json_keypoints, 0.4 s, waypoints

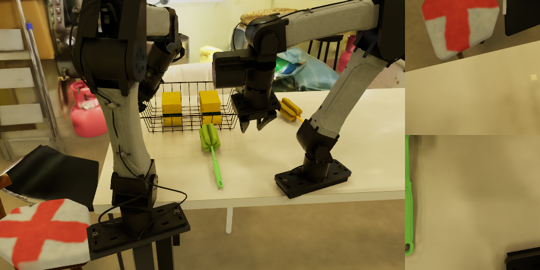R 91 -85 150, 27 -11 -96, -16 -99 7, 40. L 248 181 175, 26 47 -85, 87 -50 -2, 77. Camera -505 286 557, 79 -32 -53, -37 -93 0
{"right": {"points": [58.7, -72.2, 265.3, 95.2, -55.5, 148.4, 85.9, -114.6, 152.4]}, "left": {"points": [217.3, 125.1, 276.9, 290.1, 157.1, 174.7, 205.8, 205.7, 176.2]}}

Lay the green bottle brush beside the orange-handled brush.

{"right": {"points": [54.6, -10.8, 269.7, 92.6, 8.3, 153.5, 78.4, -49.9, 154.8]}, "left": {"points": [217.3, 125.1, 276.8, 290.6, 156.8, 174.7, 205.3, 206.0, 176.2]}}
